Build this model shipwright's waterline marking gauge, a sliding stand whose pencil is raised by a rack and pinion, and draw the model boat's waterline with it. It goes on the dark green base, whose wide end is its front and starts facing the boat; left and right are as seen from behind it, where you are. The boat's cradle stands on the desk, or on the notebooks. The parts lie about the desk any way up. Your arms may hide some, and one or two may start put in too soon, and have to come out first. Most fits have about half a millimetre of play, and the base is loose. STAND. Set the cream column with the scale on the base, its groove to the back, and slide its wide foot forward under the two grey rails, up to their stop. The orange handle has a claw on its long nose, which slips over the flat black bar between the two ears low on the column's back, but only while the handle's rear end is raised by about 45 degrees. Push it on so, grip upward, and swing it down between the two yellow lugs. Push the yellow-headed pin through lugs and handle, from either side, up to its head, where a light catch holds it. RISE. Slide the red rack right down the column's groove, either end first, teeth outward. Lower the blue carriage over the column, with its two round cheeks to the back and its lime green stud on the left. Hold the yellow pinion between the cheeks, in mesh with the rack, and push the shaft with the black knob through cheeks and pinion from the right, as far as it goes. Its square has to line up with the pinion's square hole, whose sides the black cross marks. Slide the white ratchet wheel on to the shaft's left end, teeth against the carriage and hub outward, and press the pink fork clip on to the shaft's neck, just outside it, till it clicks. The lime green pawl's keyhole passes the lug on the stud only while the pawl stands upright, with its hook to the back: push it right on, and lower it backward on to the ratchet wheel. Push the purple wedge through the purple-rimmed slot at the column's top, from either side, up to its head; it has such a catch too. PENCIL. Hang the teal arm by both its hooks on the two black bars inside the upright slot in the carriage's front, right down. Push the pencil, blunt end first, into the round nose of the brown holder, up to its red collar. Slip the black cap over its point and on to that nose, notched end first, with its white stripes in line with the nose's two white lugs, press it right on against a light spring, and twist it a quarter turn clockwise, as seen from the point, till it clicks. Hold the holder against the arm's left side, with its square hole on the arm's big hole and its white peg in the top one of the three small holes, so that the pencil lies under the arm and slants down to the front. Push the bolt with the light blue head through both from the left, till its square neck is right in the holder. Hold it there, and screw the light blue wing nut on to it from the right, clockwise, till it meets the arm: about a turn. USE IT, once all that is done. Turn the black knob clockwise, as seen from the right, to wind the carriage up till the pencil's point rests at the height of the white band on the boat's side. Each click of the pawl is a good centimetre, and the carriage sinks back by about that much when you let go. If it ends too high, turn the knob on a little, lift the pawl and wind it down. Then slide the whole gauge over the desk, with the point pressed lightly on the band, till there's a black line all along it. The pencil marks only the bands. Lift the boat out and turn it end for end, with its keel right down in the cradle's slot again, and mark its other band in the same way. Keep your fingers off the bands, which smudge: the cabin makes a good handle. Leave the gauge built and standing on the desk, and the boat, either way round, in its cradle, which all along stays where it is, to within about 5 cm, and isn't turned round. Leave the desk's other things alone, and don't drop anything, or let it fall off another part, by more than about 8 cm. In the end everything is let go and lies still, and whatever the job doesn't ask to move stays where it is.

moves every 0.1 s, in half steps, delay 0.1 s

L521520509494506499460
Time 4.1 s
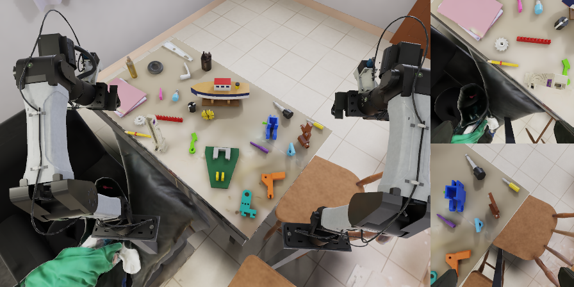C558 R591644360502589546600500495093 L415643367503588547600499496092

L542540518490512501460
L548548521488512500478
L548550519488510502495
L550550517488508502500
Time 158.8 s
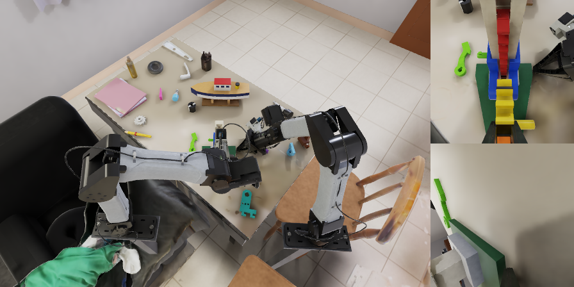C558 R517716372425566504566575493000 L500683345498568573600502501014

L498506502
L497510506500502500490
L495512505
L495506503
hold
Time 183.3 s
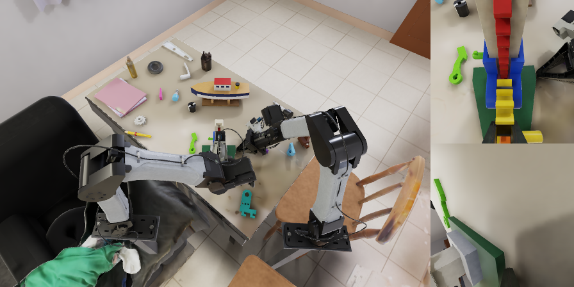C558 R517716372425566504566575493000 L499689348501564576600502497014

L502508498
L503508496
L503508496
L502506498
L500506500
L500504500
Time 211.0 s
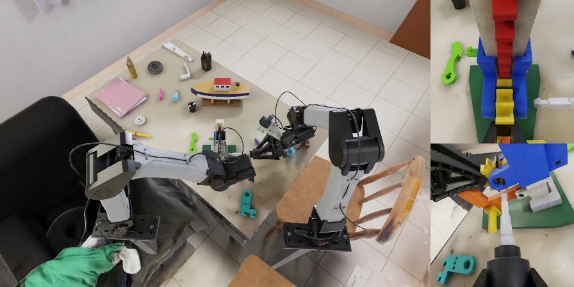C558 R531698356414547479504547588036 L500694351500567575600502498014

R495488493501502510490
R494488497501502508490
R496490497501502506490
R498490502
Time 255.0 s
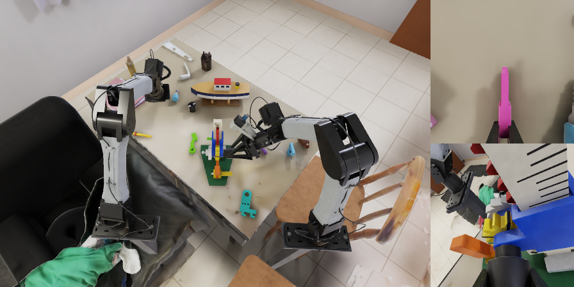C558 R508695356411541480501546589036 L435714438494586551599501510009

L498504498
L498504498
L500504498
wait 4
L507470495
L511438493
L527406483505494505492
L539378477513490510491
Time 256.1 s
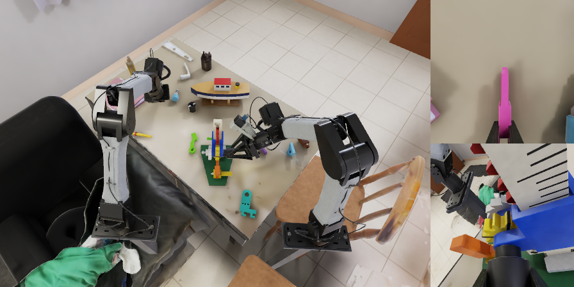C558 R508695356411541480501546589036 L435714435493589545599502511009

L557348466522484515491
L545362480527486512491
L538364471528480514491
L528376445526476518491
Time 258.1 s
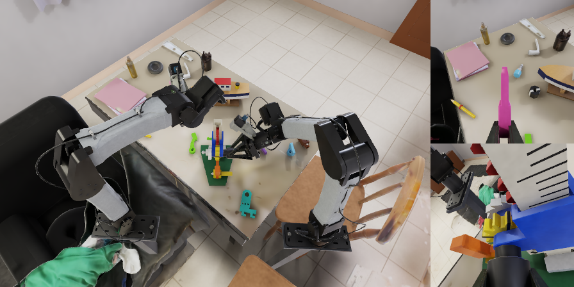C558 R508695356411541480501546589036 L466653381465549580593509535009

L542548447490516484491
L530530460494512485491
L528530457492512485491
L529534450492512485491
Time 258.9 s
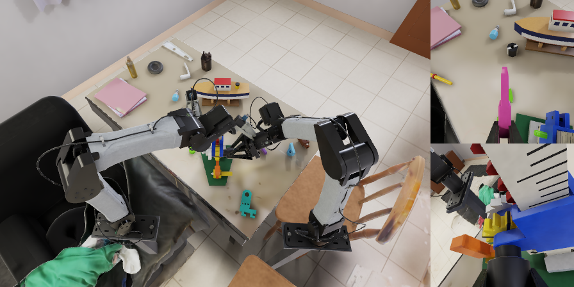C558 R508695356411541480501546589036 L478669368481564575598506520009

L529544435486512486491
L521530450490508486491
L517530448489508488491
L516536442488510488491
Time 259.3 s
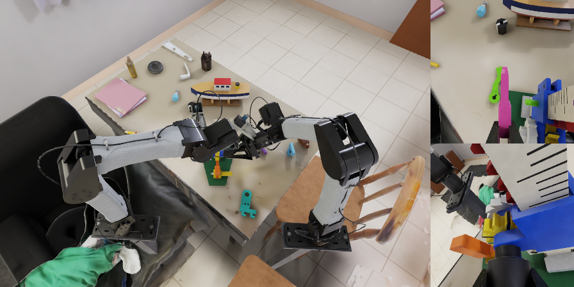C558 R508695356411541480501546589036 L483676360488570570599504513009

L520546430483512490491
L512530445487508490491
L508530445488506488491
L507536438485506490491
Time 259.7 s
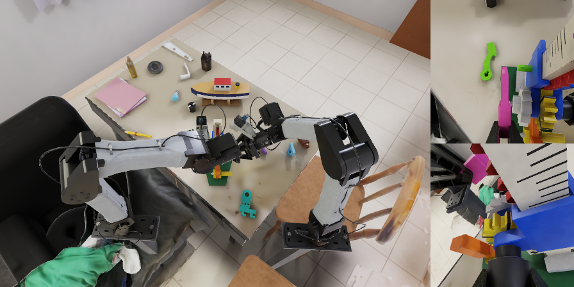C558 R508695356411541480501546589036 L486684351494577564600503507009

L506540430483508492491
L506528444487506490491
L500524456489504492491
L497522461489504492491
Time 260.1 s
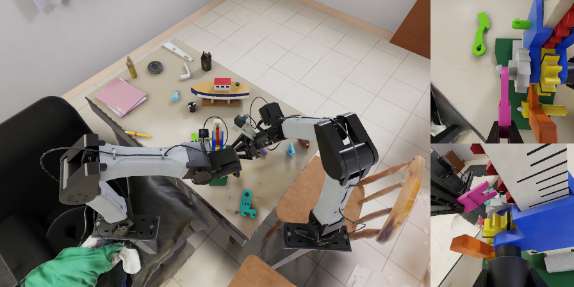C558 R508695356411541480501546589036 L487691342497582556600502502009

L497520463491504495491
L496516467493504495491
L496512473495504493491
L494508487497502495491
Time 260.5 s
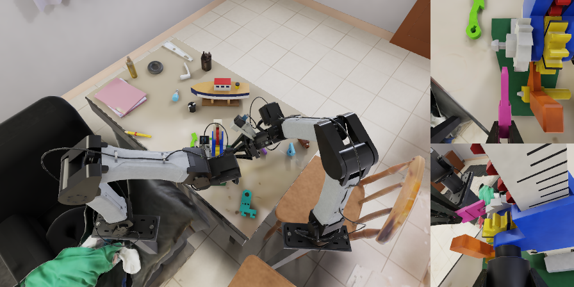C558 R508695356411541480501546589036 L488695337499586552600502500009

L492502499
L495498509
L492498513501502496491
L488500514
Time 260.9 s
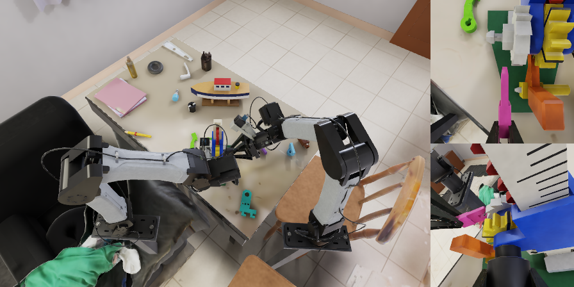C558 R508695356411541480501546589036 L488696338501587550600499500009

L489500509
L489498505
L490496501
L490496501
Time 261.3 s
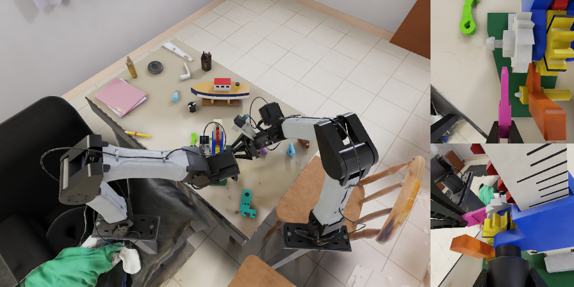C558 R508695356411541480501546589036 L488696339501587549600499499009

L490496501
L490496501
L492492503
L495490503
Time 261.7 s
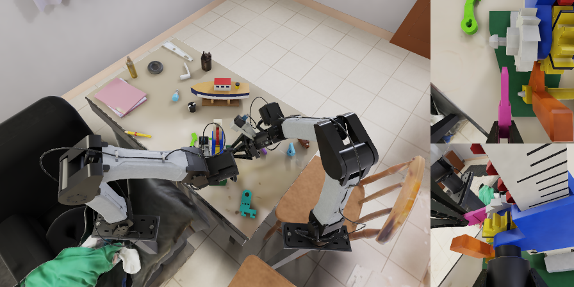C558 R508695356411541480501546589036 L487697338501587549600500499009

L497494504
L497498504
hold
hold
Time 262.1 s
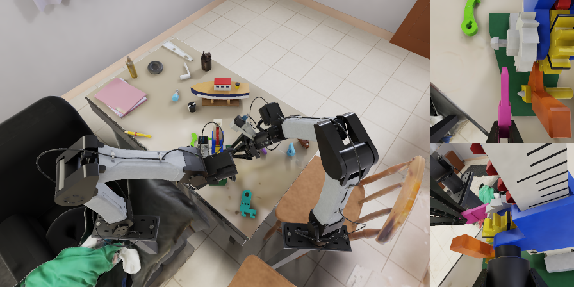C558 R508695356411541480501546589036 L487696339502587550600499498009

hold
hold
hold
hold
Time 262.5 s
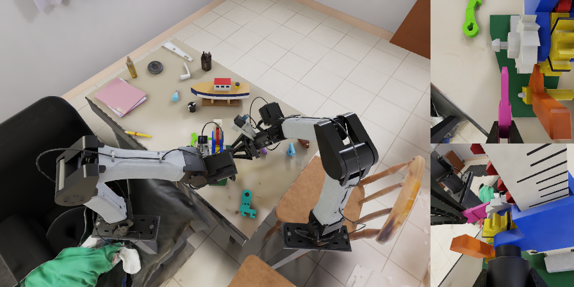C558 R508695356411541480501546589036 L487696339501586550600499498009

hold
L499502506
L498502512
L498502514502502500491
L499502508
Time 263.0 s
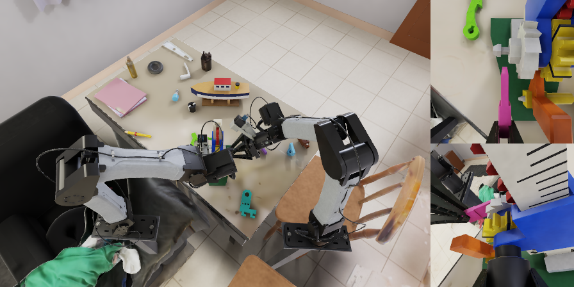C558 R508695356411541480501546589036 L487696341502586551600499499009

hold
hold
hold
hold
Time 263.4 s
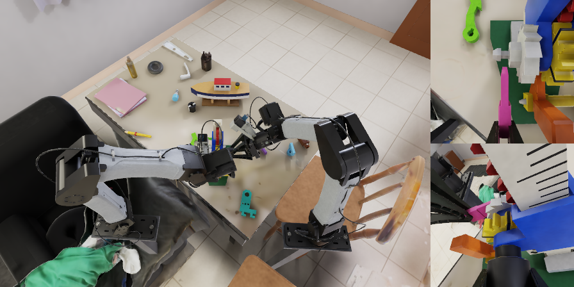C558 R508695356411541480501546589036 L487696341502586551600499498009

L500498502498502502491
L498496502495502505491
L500496500495502503491
L506496499
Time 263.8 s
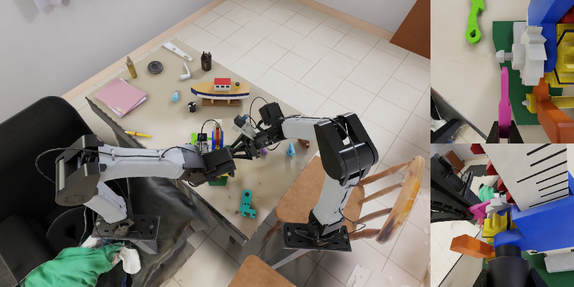C558 R508695356411541480501546589036 L485696341500586551600502497009

L510494499
L510494497
L510494497
L512494498
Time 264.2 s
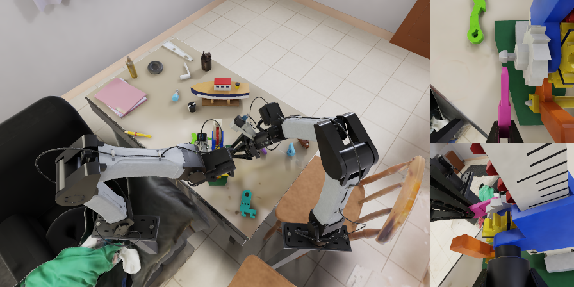C558 R508695356411541480501546589036 L485696341500586550600502497009

L510496499
L506498499
hold
hold
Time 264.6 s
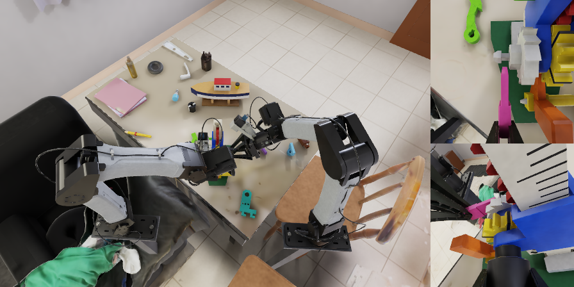C558 R508695356411541480501546589036 L486695341501587550600501497009

hold
hold
hold
hold
hold
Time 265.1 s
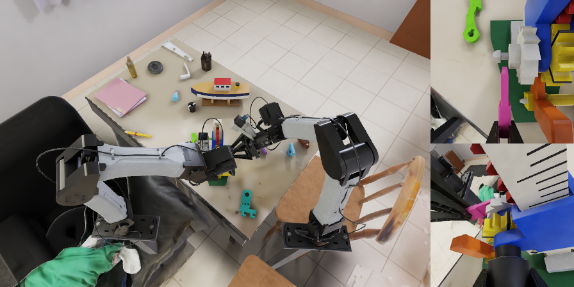C558 R508695356411541480501546589036 L486695341501587549600501497009

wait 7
L502500502
L501500504
L501500506
L501502508
L503500510
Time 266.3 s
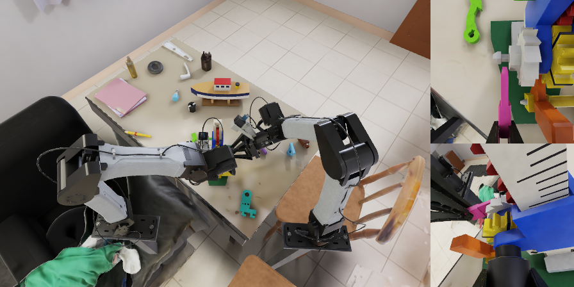C558 R508695356411541480501546589036 L486696342500587549600501497009

L503500510
L504500513
L506500513
L507500509
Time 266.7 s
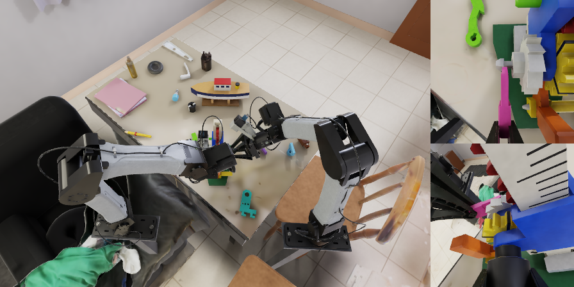C558 R508695356411541480501546589036 L486696344500587549600502497009

L505500507
L505500507
L505500507
L505500507
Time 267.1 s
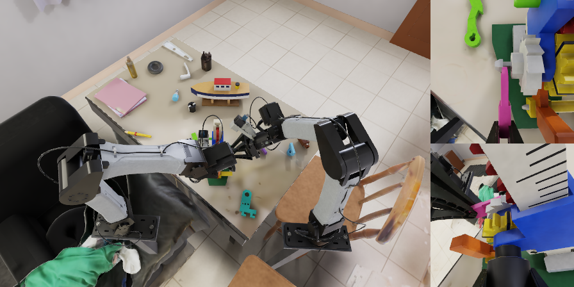C558 R508695356411541480501546589036 L486696344500587549600502497009

L505500507
L505500507
hold
hold
hold
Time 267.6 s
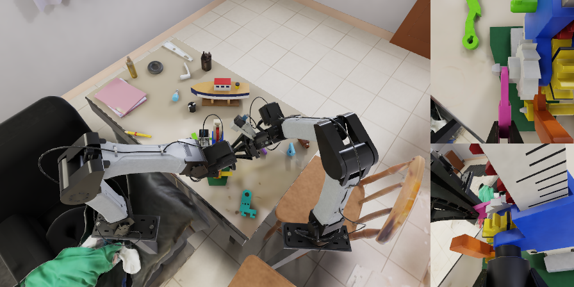C558 R508695356411541480501546589036 L487696345501587549600501497009

L501496510502498500491
L501492518504496499491
L501490522506496499491
L503490525508496499491
L502488527508496499491
L504486533510494499491
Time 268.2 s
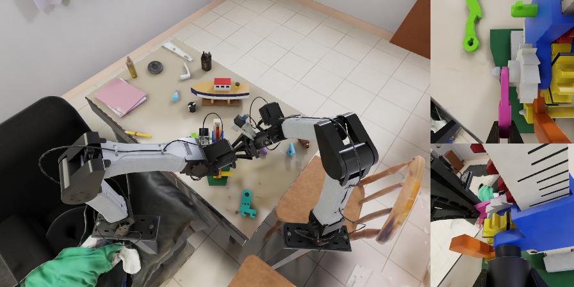C558 R508695356411541481502545589036 L487696346500587549600501497009

L503486535510494499491
R499500496 L501486536510494499491
R497498494 L499486534510494499491
R497498492 L500486532512494500491
